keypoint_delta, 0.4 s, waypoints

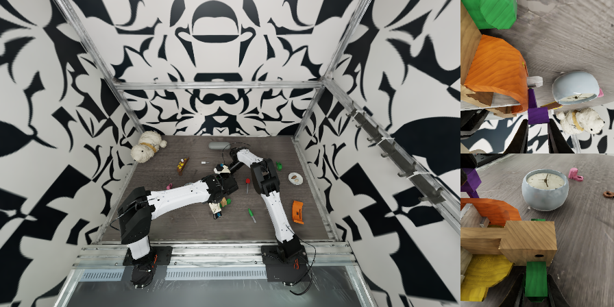R -67 775 421, -75 50 -42, -49 0 87, 22. L -111 702 314, -31 83 47, -89 -8 -45, 19. Camera 801, 0 78 63, 100 -1 0

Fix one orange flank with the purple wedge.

R501501500488498519509498481 L499510501517502508483499491
